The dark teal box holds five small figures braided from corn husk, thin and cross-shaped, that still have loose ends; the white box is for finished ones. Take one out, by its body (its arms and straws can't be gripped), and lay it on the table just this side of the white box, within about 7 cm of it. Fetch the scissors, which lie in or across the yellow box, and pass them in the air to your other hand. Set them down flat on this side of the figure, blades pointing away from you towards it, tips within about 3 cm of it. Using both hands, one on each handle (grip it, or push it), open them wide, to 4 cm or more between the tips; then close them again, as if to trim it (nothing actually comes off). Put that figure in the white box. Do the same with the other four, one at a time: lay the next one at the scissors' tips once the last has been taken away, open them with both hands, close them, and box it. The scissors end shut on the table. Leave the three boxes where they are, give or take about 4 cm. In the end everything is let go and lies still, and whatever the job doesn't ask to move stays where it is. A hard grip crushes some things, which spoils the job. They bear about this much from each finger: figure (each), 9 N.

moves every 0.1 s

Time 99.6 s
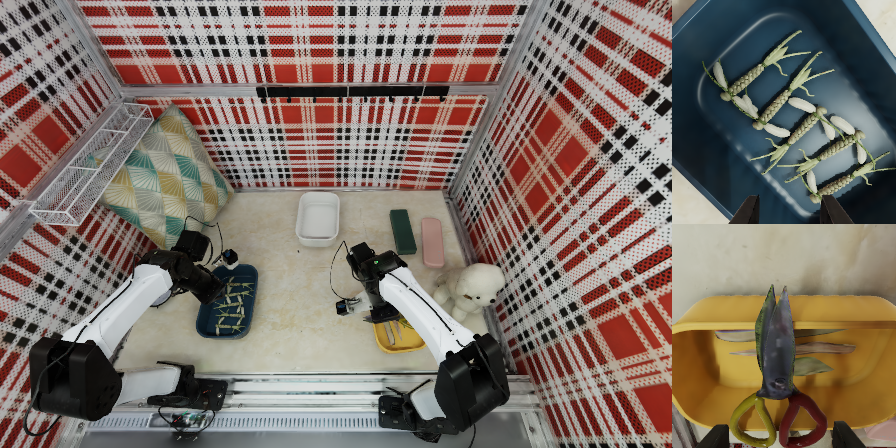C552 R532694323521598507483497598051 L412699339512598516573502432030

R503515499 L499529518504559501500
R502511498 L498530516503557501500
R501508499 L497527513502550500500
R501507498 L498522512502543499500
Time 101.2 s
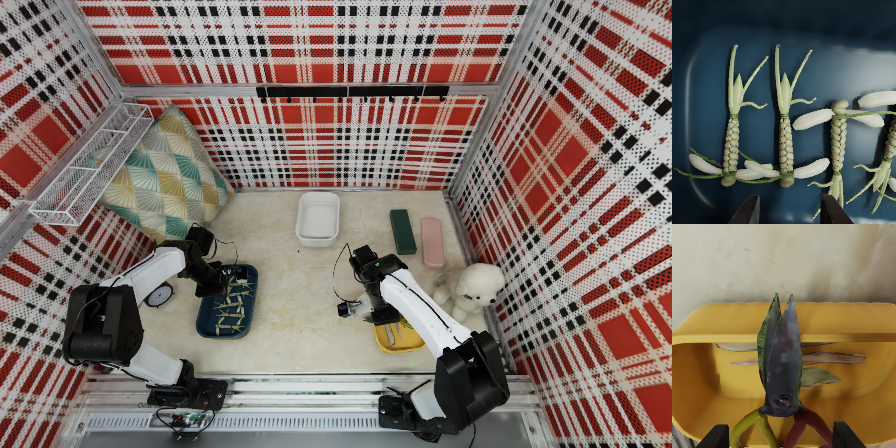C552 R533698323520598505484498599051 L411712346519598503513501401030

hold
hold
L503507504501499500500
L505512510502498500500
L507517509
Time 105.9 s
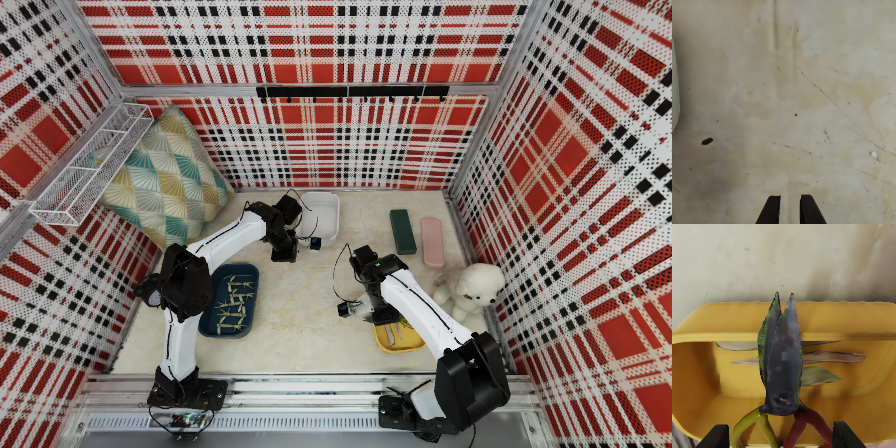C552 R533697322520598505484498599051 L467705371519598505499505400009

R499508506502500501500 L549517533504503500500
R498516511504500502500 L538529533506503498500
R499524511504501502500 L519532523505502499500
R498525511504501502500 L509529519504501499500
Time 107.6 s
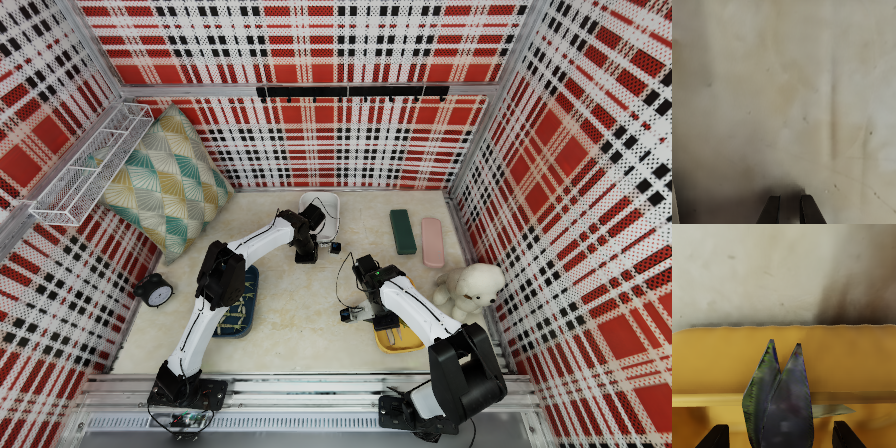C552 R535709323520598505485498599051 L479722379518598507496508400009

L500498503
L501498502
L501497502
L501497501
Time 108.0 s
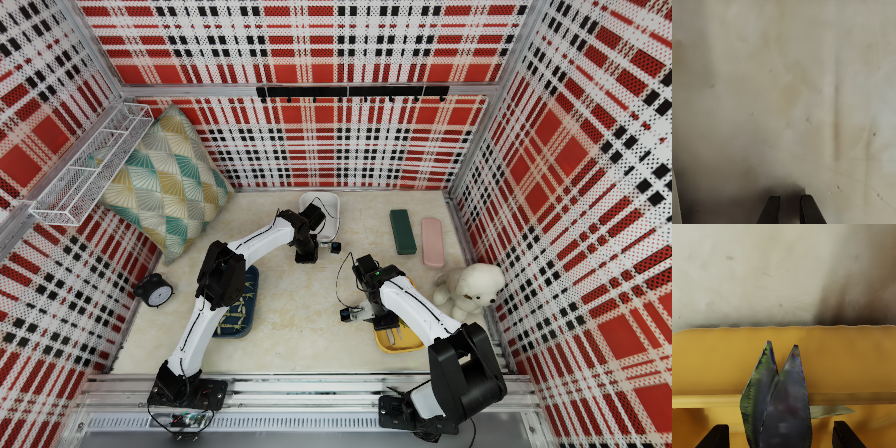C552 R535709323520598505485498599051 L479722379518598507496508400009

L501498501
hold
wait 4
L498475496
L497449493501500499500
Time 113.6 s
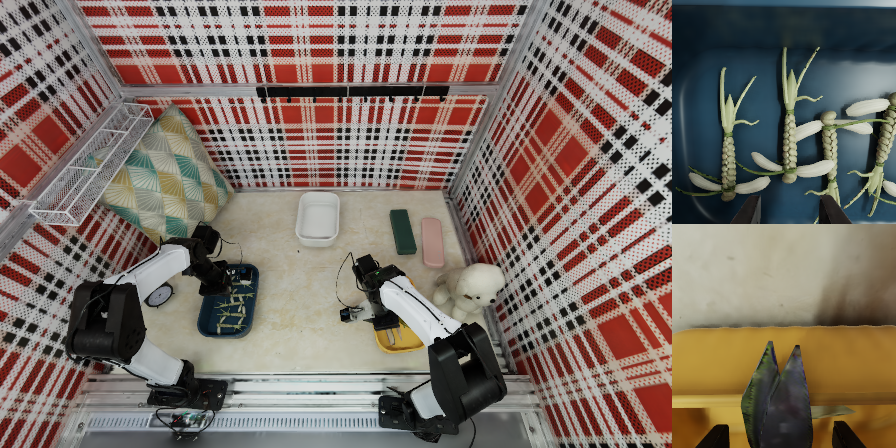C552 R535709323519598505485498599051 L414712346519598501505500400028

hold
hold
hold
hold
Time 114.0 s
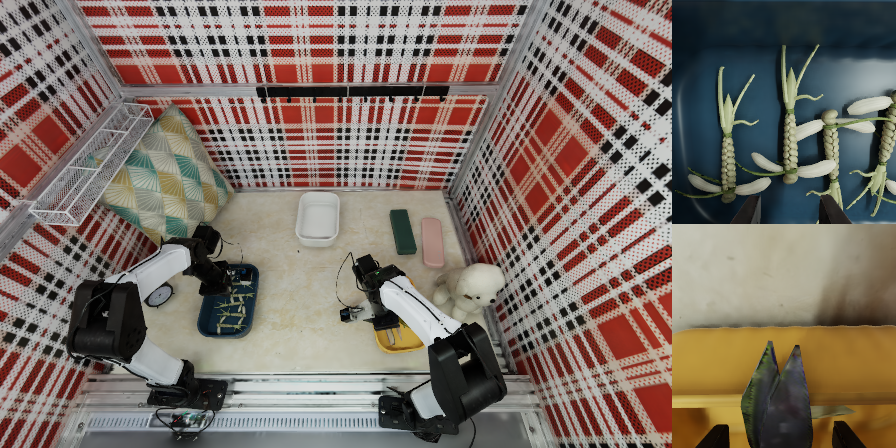C552 R535709323519598505485498599051 L414712346519598501504500400029

hold
hold
L508506506503499499500
L516512513505499499500
L515519505502500499500
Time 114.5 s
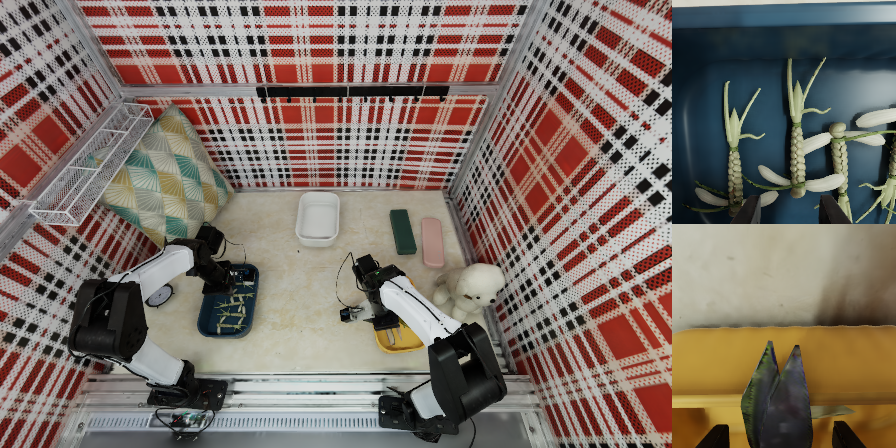C552 R535709323519598505485498599051 L417714347519598503501502400029

L508522496498499500500
L501515494497498500500
L500507498
L500501501
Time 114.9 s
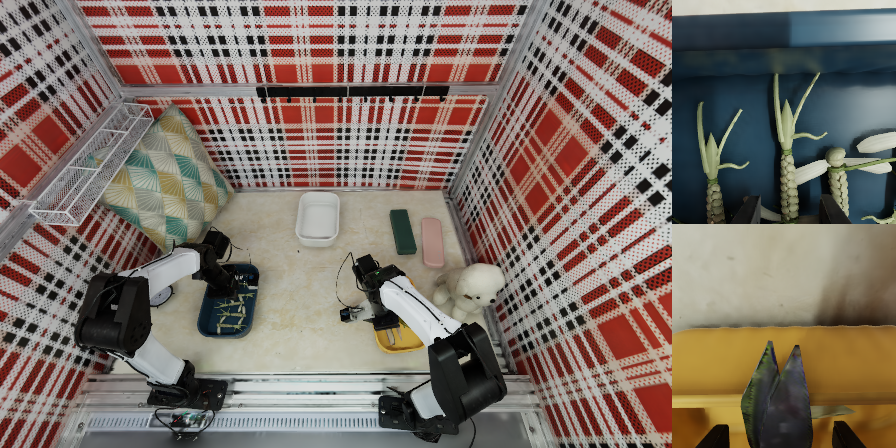C552 R535709323519598505485498599051 L418719346519598500501500400029

hold
hold
hold
L501504503501498500500
L501508505502498499500
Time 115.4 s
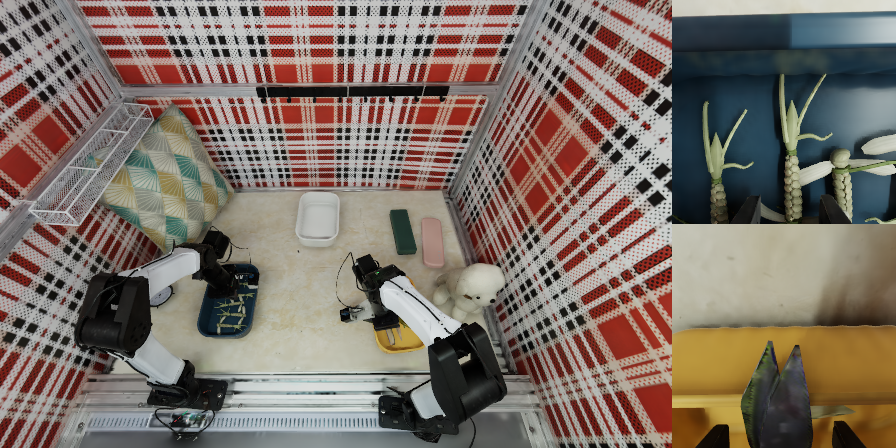C552 R535709323519598505485498599051 L418719347519598501502501400029

L501511502
L500512498499499500500
L500511495497500500500
L500510495496500500500
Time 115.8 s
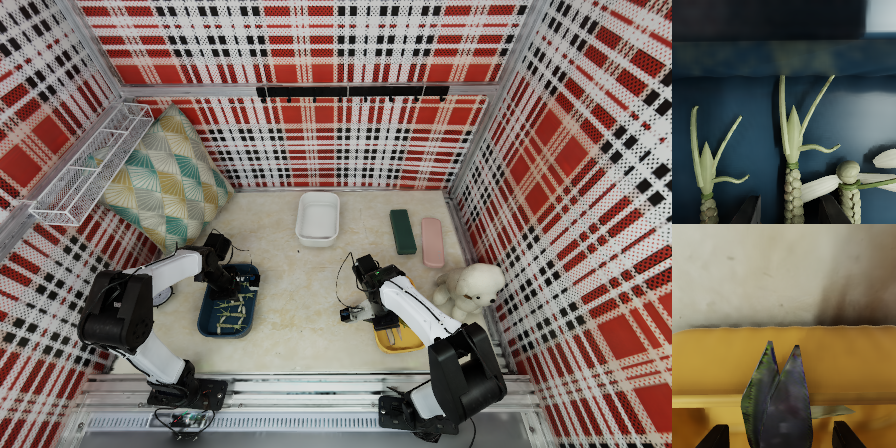C552 R535709323519598505485498599051 L418722346519598501502500400029

L499511493496500500500
L499515490494500501500
L499514490494500501485
L499514490494500501485
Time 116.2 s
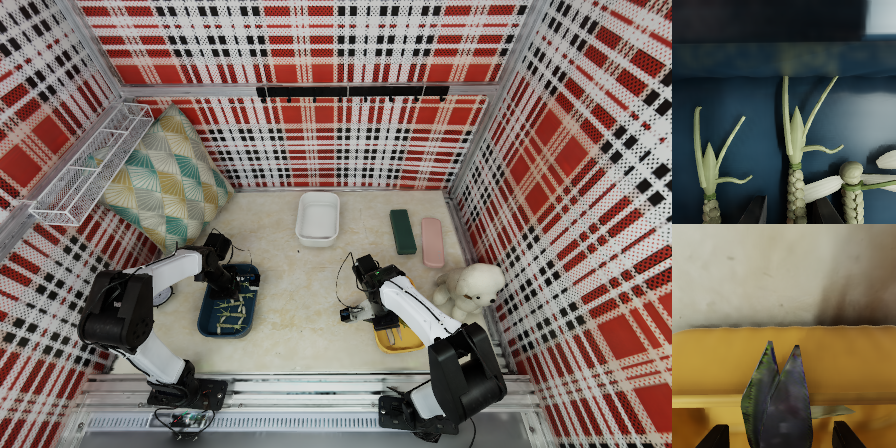C552 R535709323519598505485498599051 L418722347519598501502501400018

L499510490495500501487
L498505490496500501495
L499503492497500500500
L499500495498500500500
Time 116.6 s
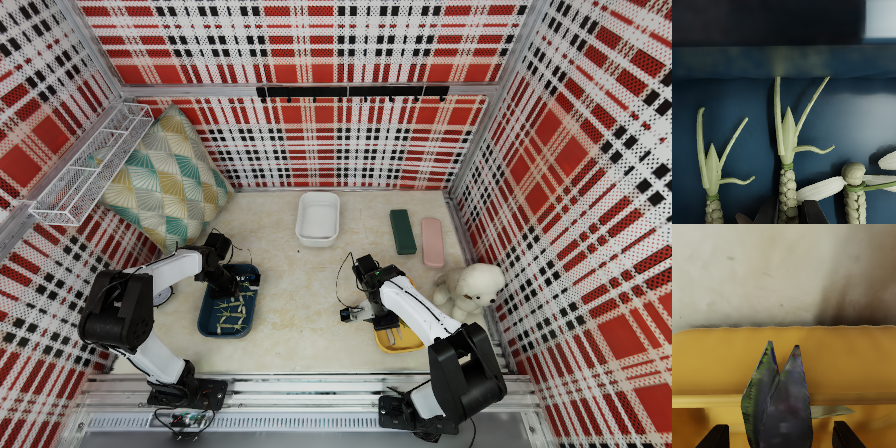C552 R535709323519598505485498599051 L418722347519598501502501400011

L499501494
L499501494
L499501494
L499501494
L499501494
L499501494
L499501494
L499501495
L499501495
L499501495
L499501495
L500501495
L500501495
L500501496
L499501497
L500501498
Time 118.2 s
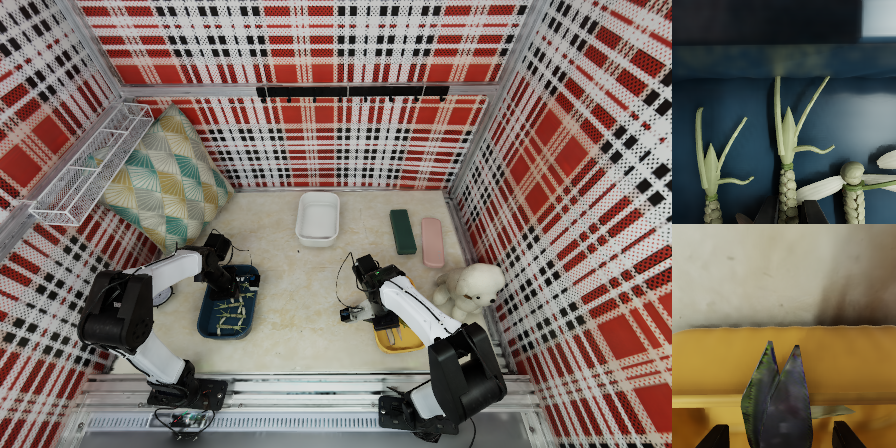C552 R535709323519598505485498599051 L418722346519598500502500400011

L500501498
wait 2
L499496497
L499492495498500501500
L499489499500500501500
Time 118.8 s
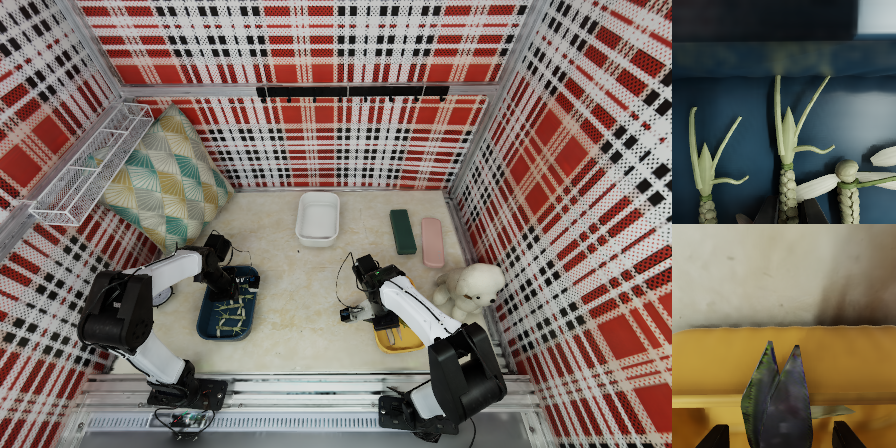C552 R535709323519598505485498599051 L418722343519598497502496400011

L500486507503500500500
L501486514506500500500
L502486519508500500500
L502487521510500499500
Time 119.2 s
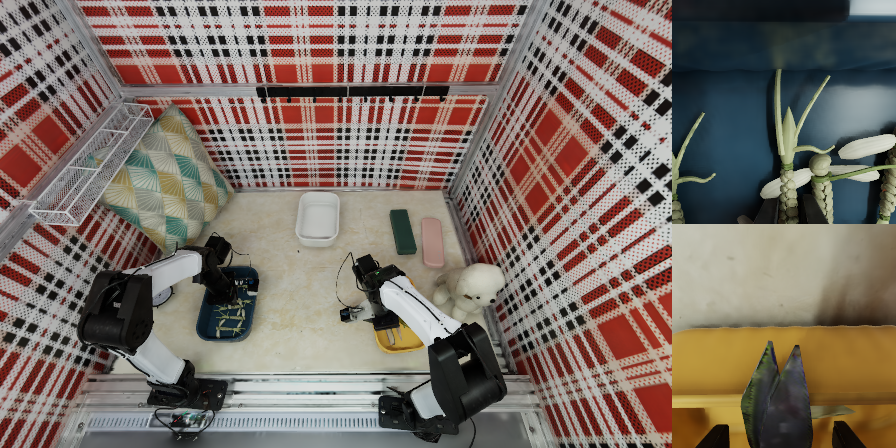C552 R535709323519598505485498599051 L418722340518598491502491400011

L502487523511500499500
L502487524511500499500
L502487524511500499500
L502488524511500499500
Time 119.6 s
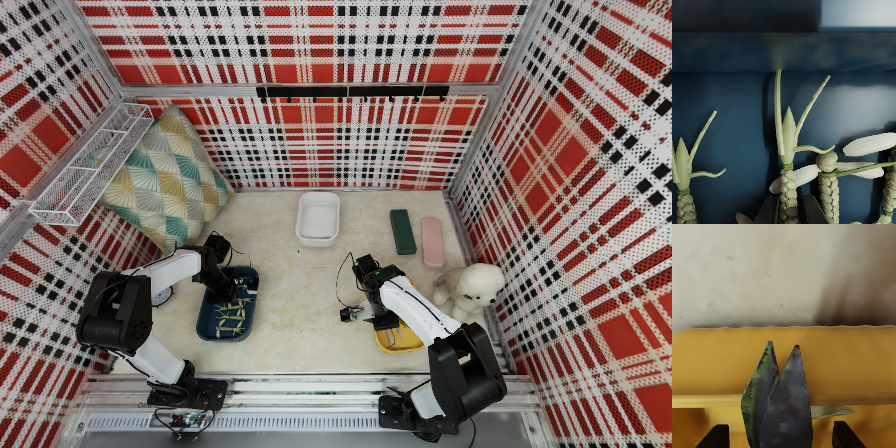C552 R535709323519598505485498599051 L418720342518598494502494400011

L502491519509500499500
L501495512505500500500
L500499505
L500500502
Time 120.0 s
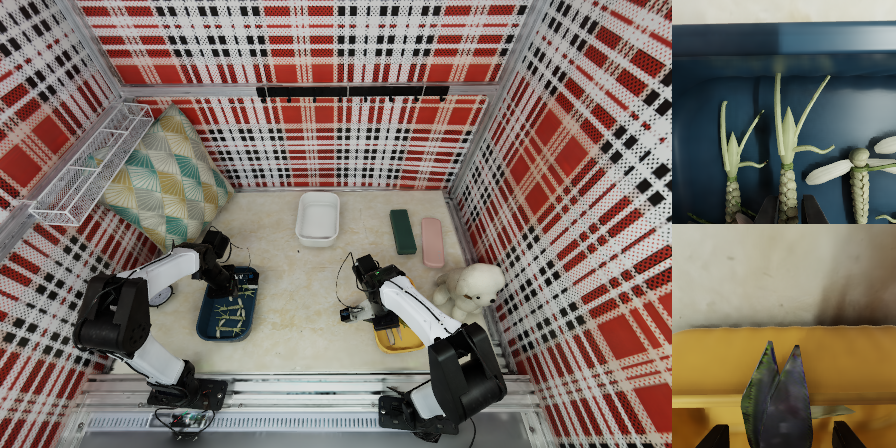C552 R535709323519598505485498599051 L418718346519598501502500400011

hold
hold
hold
L499480492498500500500
L498458485496500500500
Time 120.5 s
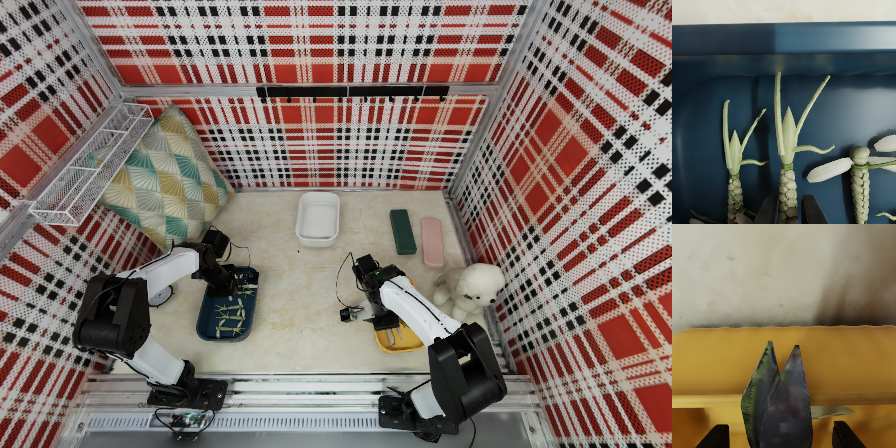C552 R535709323519598505485498599051 L418716346519598501502500400011

L500434486497499500500
L502422486498499500500
L526453509499497500500
L550488530500496500500
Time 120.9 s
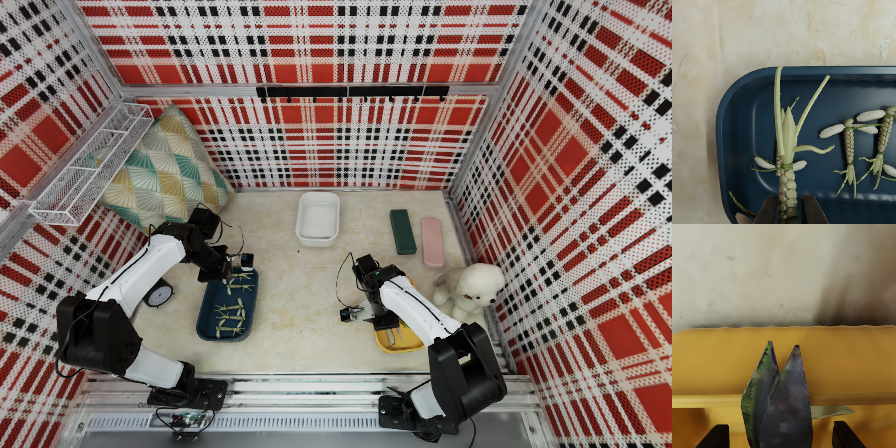C552 R535709323519598505485498599051 L423693351520597509502509400011

L568517538498497500500
L571528542498496500500
L568523541500496500500
L568517540502497500500
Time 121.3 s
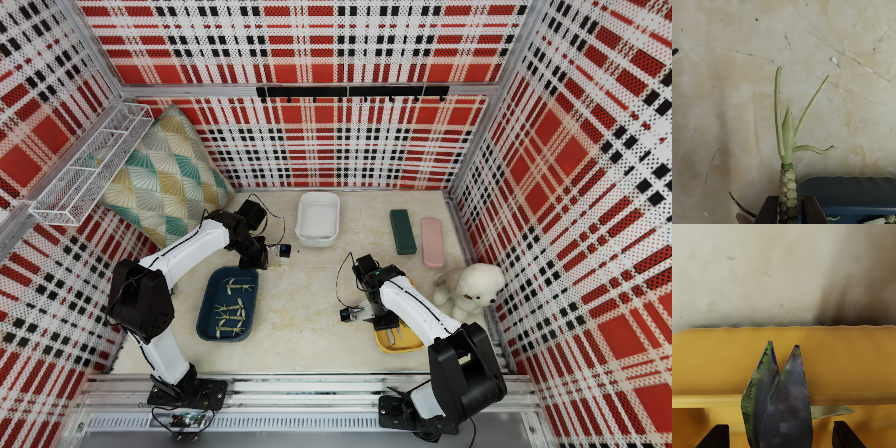C552 R535709323519598505485498599051 L446700362520598507499507400011

L564518533499498502500
L561523526496498504500
L558527526496499504500
L556530526496500503500
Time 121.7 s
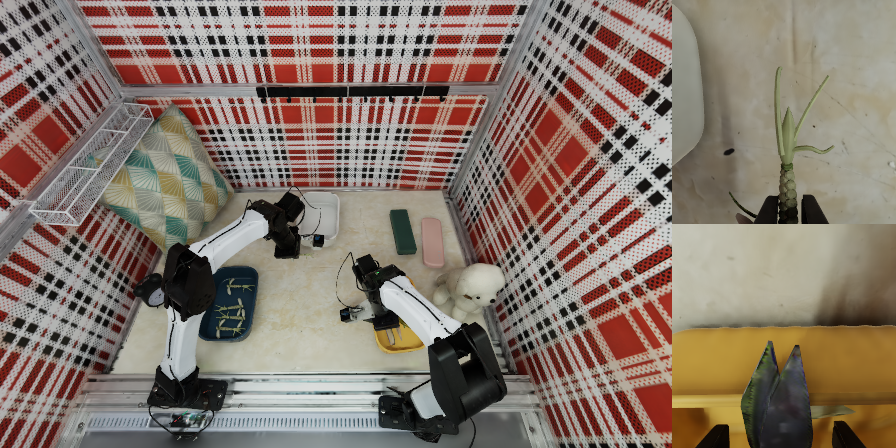C552 R535709323519598505485498599051 L469704374520597509497510401011

L543538524499500502500
L531547521501501500500
L513545509
L506538507
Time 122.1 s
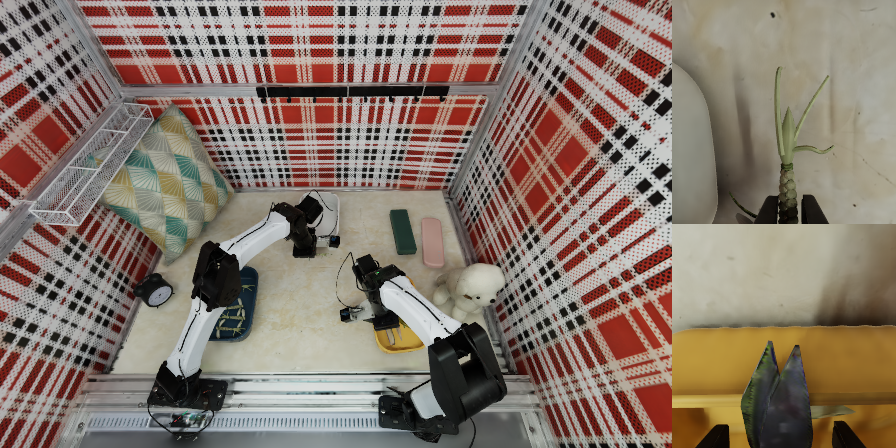C552 R535709323519598505485498599051 L479714380520597509496510401011

L502528502499500501500
L499525497497500502500
L498522496497500503500
L498521495497500503500
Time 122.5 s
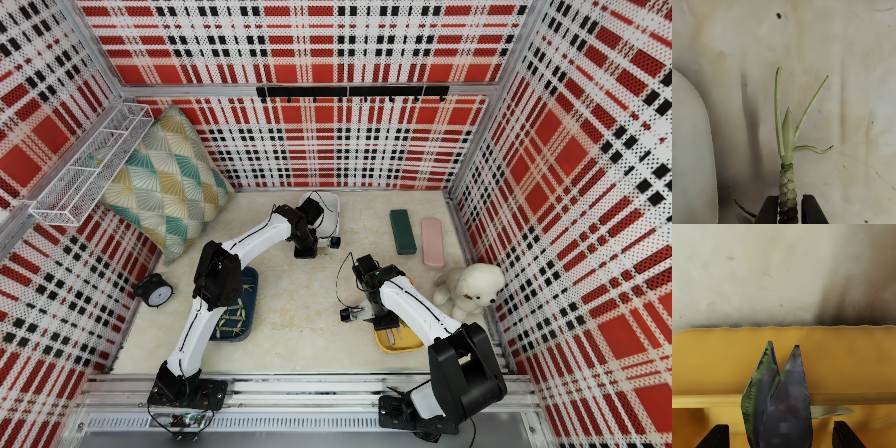C552 R535709323519598505485498599051 L479716381521597510496511401011

L498521495497500503500
L498520495497500502500
L499519495497500502500
L499518495497500502500
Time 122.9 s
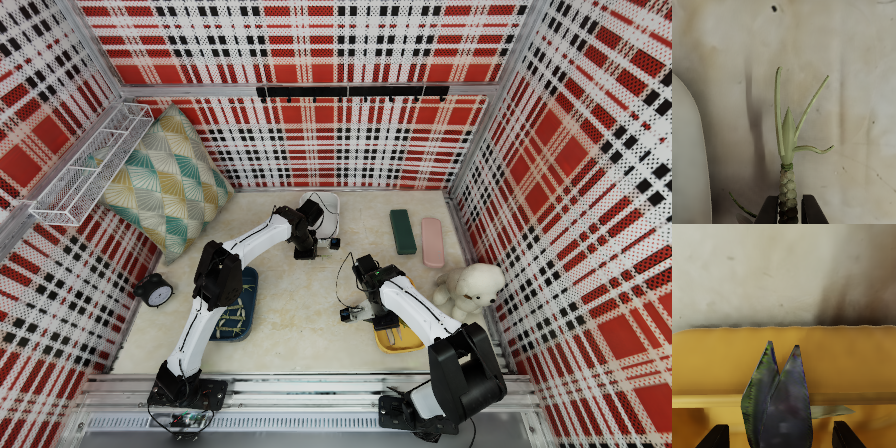C552 R535709323519598505485498599051 L479718380520597510496511401011

L499515496497500502500
L500510497
L500505498
hold
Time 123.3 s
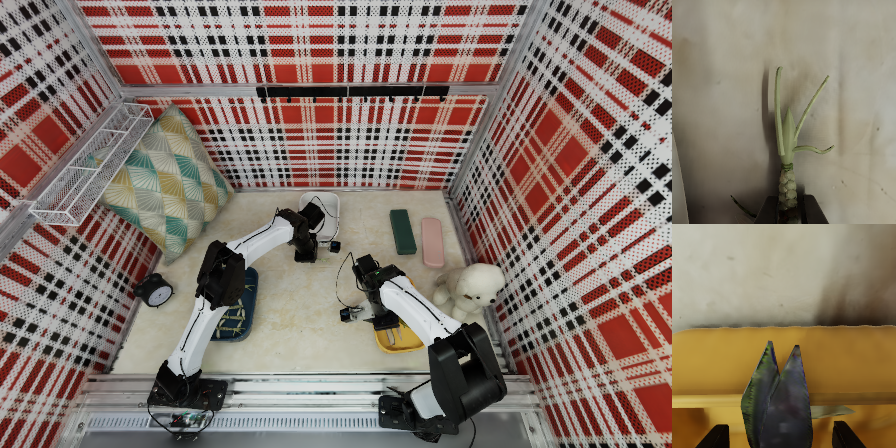C552 R535709323519598505485498599051 L479722380518598507495508400011

L501498500
L500498500
L500498500
L500498500
hold
L500498501
L500498501
L501498501
L501498501
L500498501500500500515
L500499500500500500515
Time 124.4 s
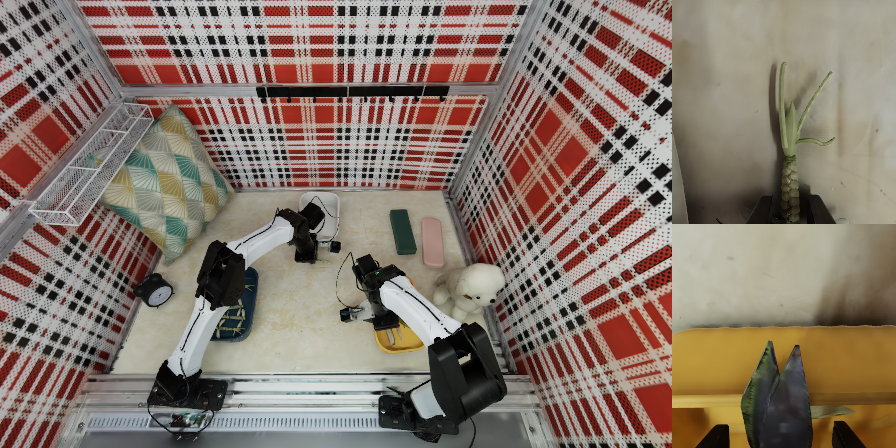C552 R535709323519598505485498599051 L479722380519598507495508400021

R500500500500500500460 L500472501502499499509
R500500500500500500460 L499446500504497498500
R500500500500500500468 L503425505515487490500
R501500500500500500475 L506412508526478483500
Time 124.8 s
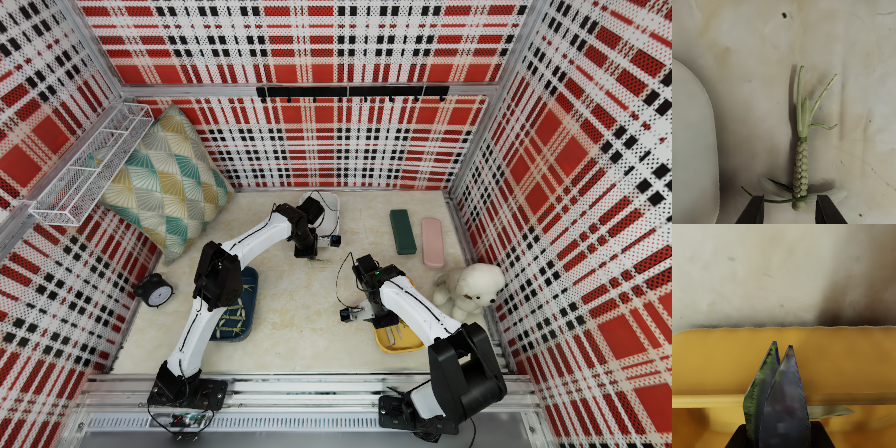C552 R534709323519598505485498599027 L479712380520597513502513401025

R501500500500500500475 L499416494530473481522
R501500500500500499475 L497425490532470480522
R502481494500501500490 L486437478531465480512
R503462488499503501490 L476443470530459480500
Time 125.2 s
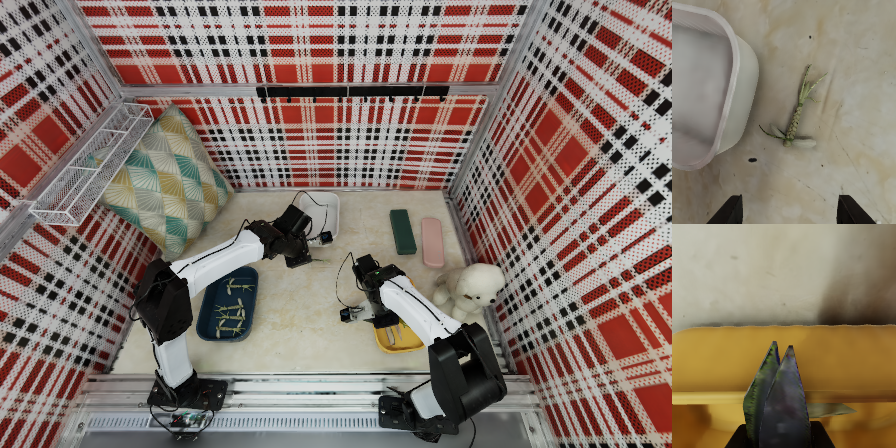C552 R535709323520598504485499599027 L475695370526589539526532409047

R493455492496521507490 L467441460531454479500
R482456498493538513490 L462434456534451478500
R465470513492550518490 L468445458533455481500
R454483525491556521490 L474462461529458486500
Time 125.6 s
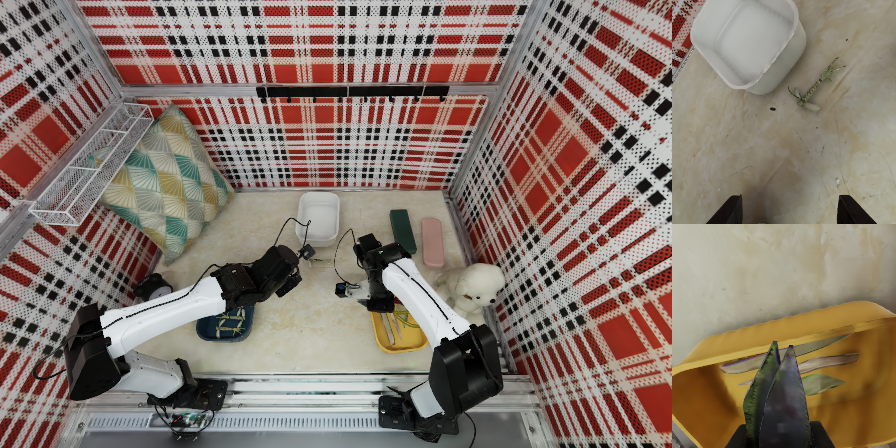C552 R529695326509600501510498599027 L467680351518571568561547436047

R446488533492557521490 L492481472524465490500
R444486538494557522490 L503494478520470494500
R442482543496557523490 L508497483518474495500
R440481547497556525490 L512493485518476494500
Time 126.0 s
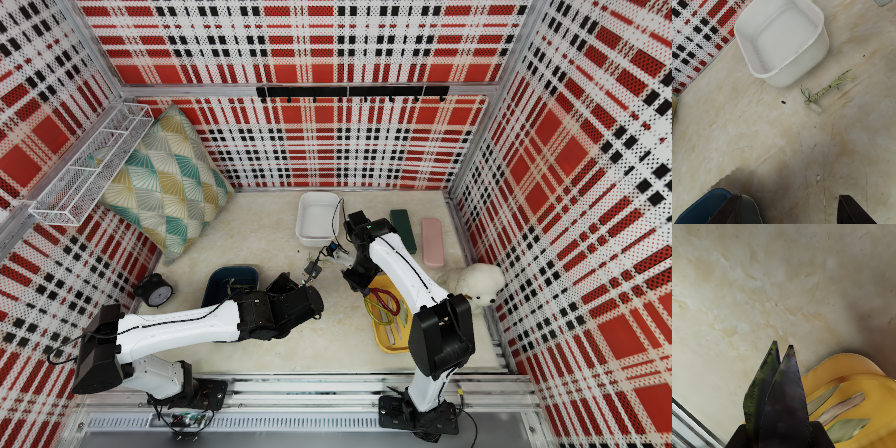C552 R514691340488599498559508580027 L471679339504557582576551461047

R440480551498556526490 L512487486519477493500
R439480552498555526490 L511486486519479493500
R439482550497554526490 L511490488519480494500
R439483550497553526490 L511492489519481495500
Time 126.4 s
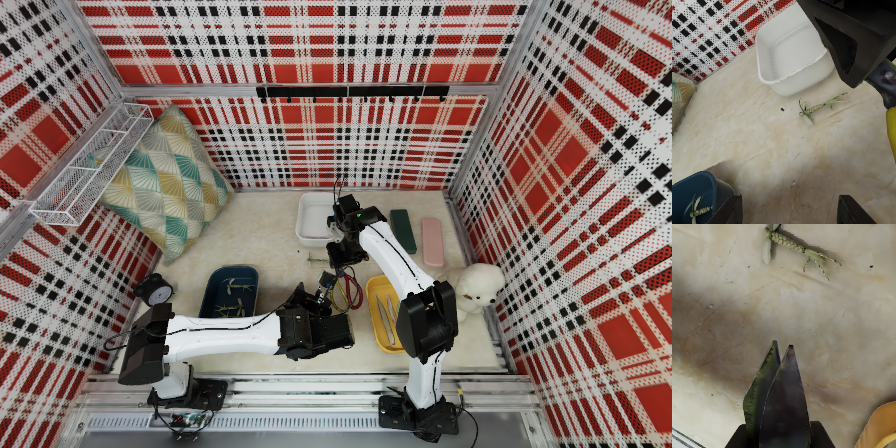C552 R497687356468594511590526534027 L482678332492544589586548485047

R447489545499546524490 L513500498516486495500
R453493542501539522490 L514508506513491495500
R469500526502524515490 L506513518509497497500
R480507513502512509490 L506515527507501498500
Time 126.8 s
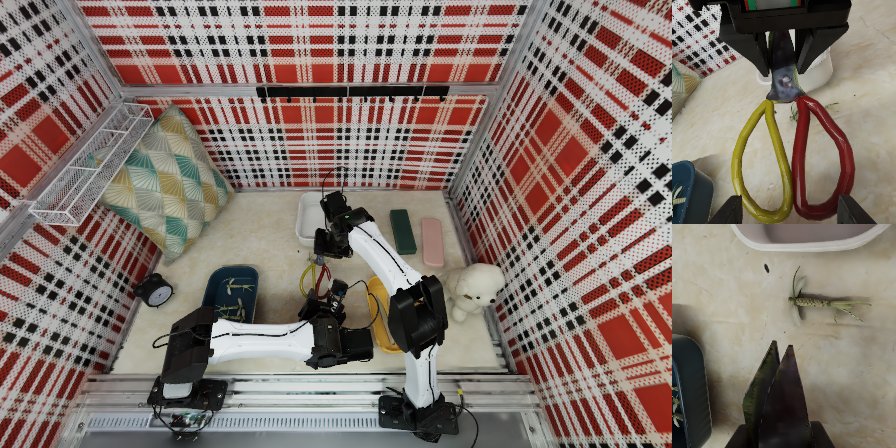C552 R486687365460589522592540502027 L488684332487538592590544495047

R489508505501505505490 L494513526505500501500
R493505502501501503490 L482508522504498504500
R492498505503500503490 L485496513504498503500
R492497505504500503490 L489490507504499502500
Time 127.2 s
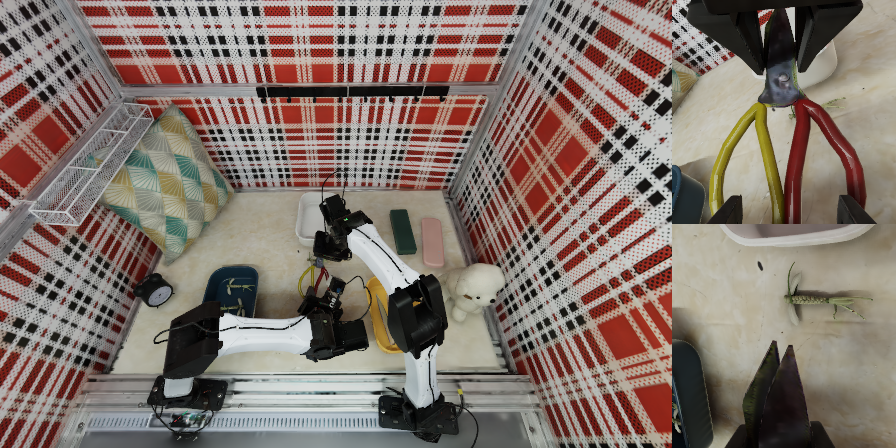C552 R486690365461590521591540499027 L486691337485537592588547495047

R492497505504500503490 L493486505504499501500
R492497505504500503490 L492485505504499501500
R492497504503500503490 L492485505504499501500
R492496504503500503490 L492485505504499501500
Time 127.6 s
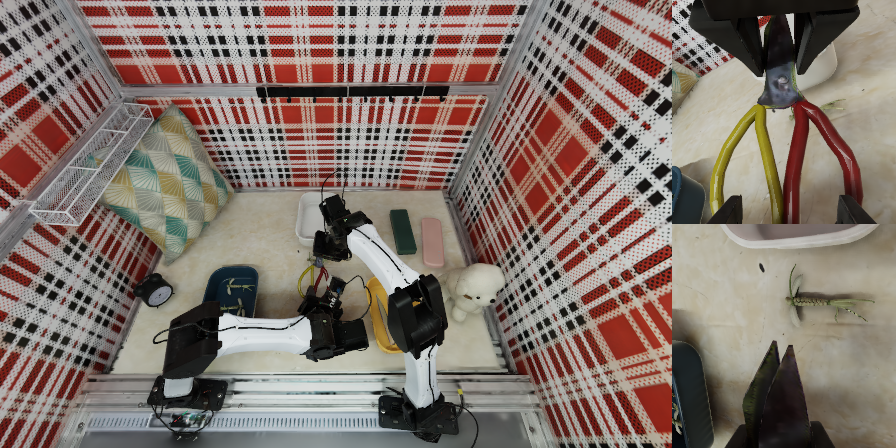C552 R486690365460589522591541499027 L486690337485537592589546496047

R493496504503500503490 L492487505504499501500
R495497503502500502490 L493492504
R498498502 L496498502
R499498501
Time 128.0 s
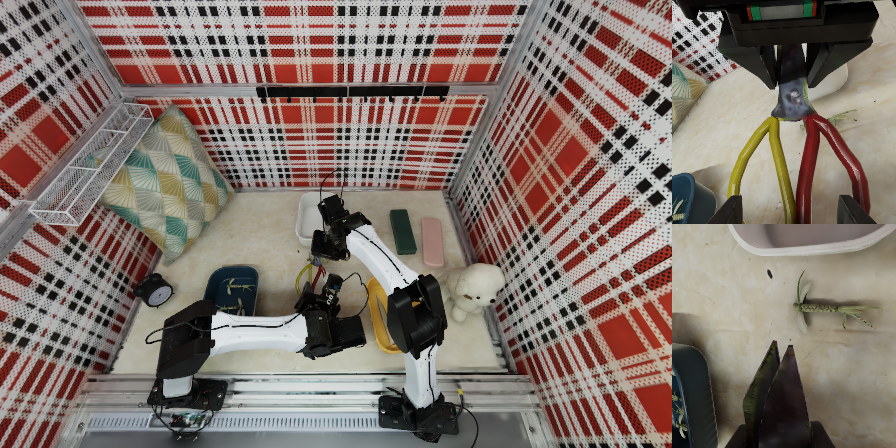C552 R484689366459588524591542500027 L484687338484534593588547498047

hold
L501502500
L501502499
L501502499
L501502500
L501502500
L501502499
L501502500
L501502500
L504503503500502498500
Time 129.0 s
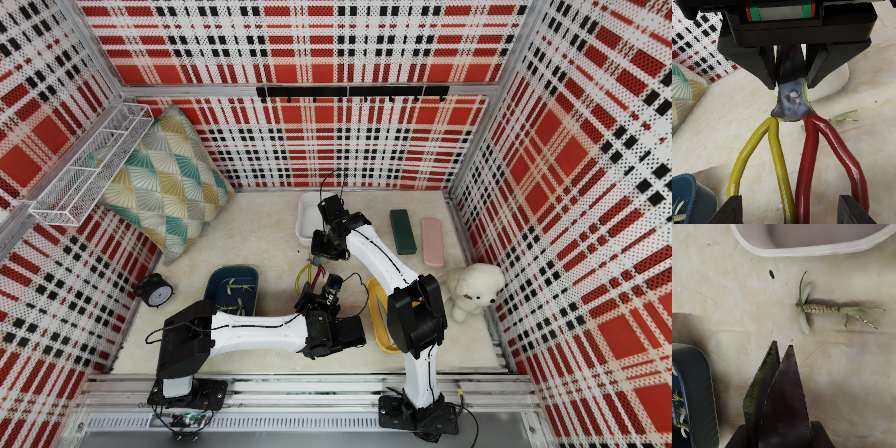C552 R484689366459588524590543500027 L484687338484534593588547498047

L507505507500504497500
L504508512500505497500
L502505516500505496500
L500502515500505495500
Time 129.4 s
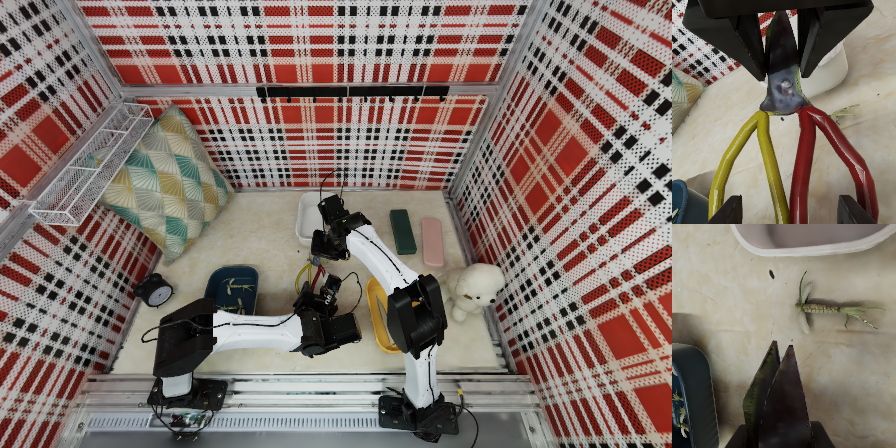C552 R484689366459588524590543500027 L483691341486533593587550496047

L500501513500504495500
L501502511499504495500
L502503511499503495500
L501504510499501496500
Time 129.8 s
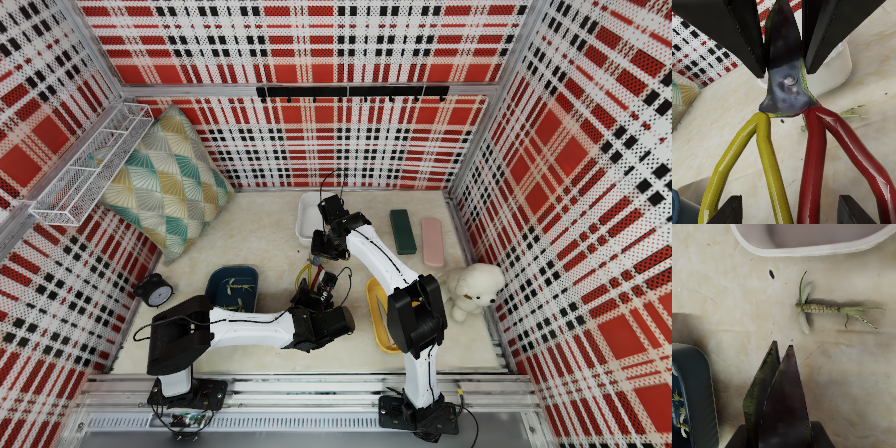C552 R484689366459588524590543500027 L481694345487533594586550494047

L500506509498500497500
L500505506
L501505503
L501506501
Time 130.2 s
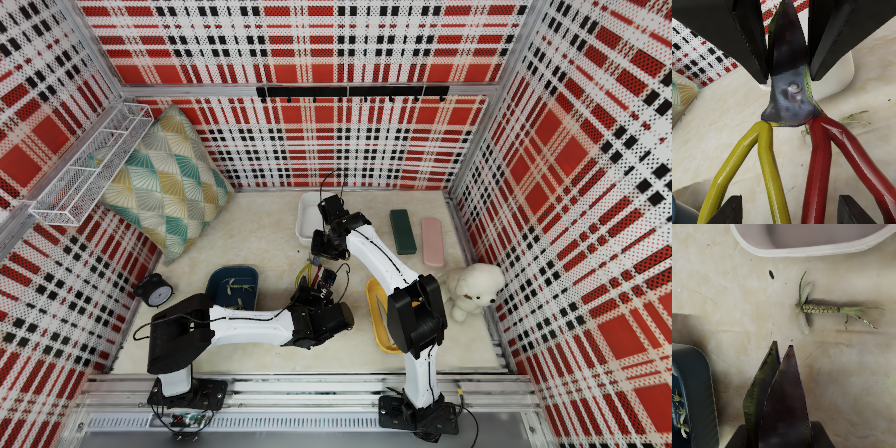C552 R484689366459588524590543500027 L480694347487533594588548495047

L501506501
L501506501
L501506501
L501506501
L500505500
L500505500
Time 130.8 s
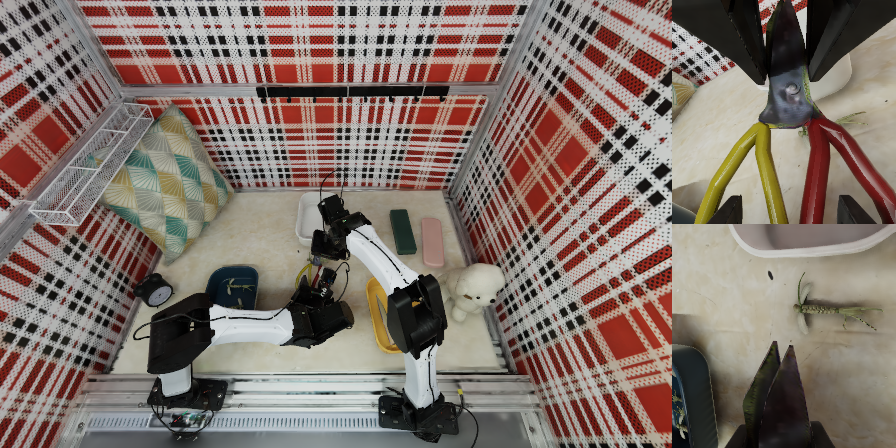C552 R484689366459588524591542500027 L481694347488534593588547494047

L499504499
L499504499
L499504499
L499504499
L499504499
L499503499
